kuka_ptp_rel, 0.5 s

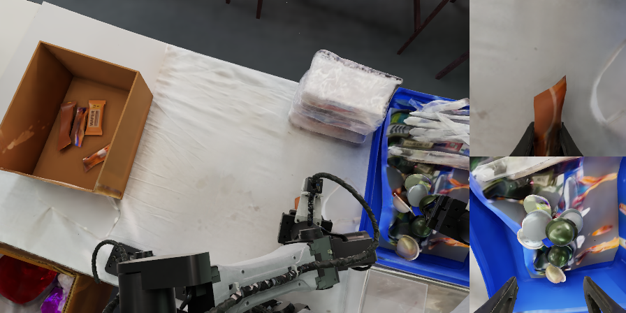R joints -40 103 89 -64 -9 -35, 307 -381 149, 25 -1 -97, -8 -100 -1, 68. L joints -63 106 66 -42 -27 -71, 229 -125 54, 46 9 -88, 18 -98 -1, 24. Camera 150 3 775, 21 7 -97, 33 -95 0

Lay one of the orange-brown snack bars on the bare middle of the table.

R: PTP_REL {A1 -5.28, A2 -1.18, A3 -6.62, A4 5.37, A5 -5.10, A6 -23.77}
R: GRIP(67.7)
L: PTP_REL {A1 -0.10, A2 2.40, A3 0.38, A4 -0.33, A5 1.90, A6 -4.21}
L: GRIP(18.7)
